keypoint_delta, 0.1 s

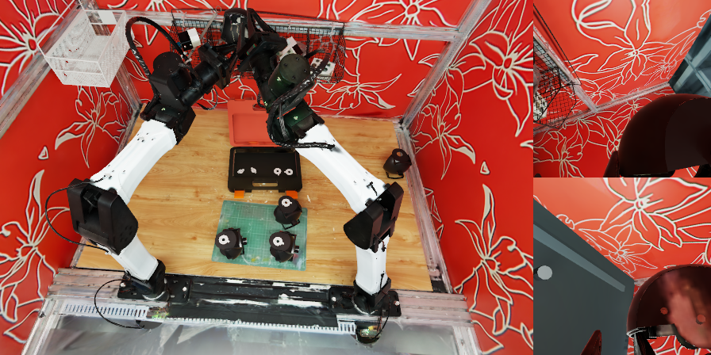R -30 319 590, -34 -45 83, -55 81 21, 22. L -60 404 621, 68 -23 70, 4 -94 -35, 5. Camera 897, 2 84 54, 100 -2 0

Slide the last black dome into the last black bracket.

R507511484497506502505501501 L499499499497504504496494502
